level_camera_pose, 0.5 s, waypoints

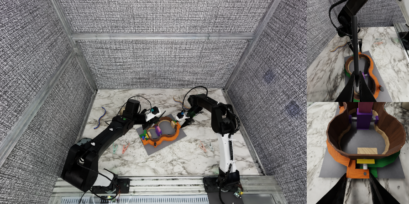R 188 848 503, -62 73 -31, -46 -2 89, 47. L 19 676 429, 83 48 29, 25 15 -96, 9. Camera 880, 0 77 64, 100 0 0
R547712376438573469454498589047 L505669357583548529525515404009

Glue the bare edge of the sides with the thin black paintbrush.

R548711370443573463444498583002 L505669357582549529525515404000
